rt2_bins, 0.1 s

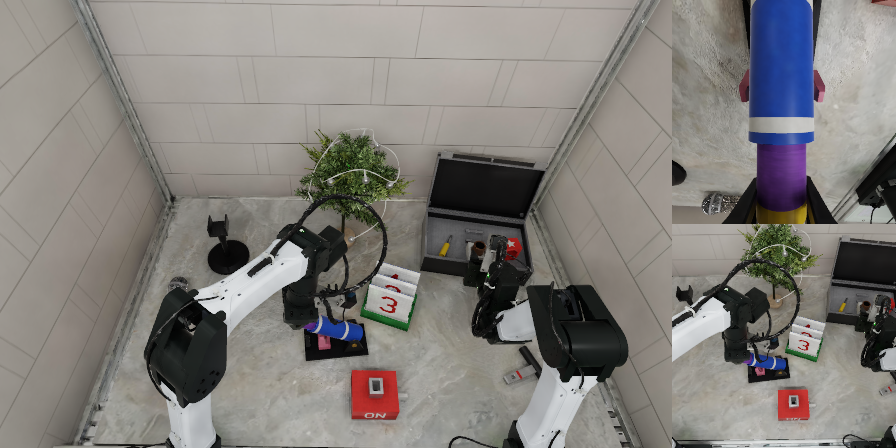R 462 -329 103, 95 -17 -25, 18 98 0, 47. L 264 131 141, -3 12 -99, -99 -12 1, 32. Camera -129 54 922, 65 -1 -76, 0 -100 1

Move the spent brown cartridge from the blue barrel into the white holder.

0 128 128 128 128 128 128 128 128 125 125 128 128 128 212
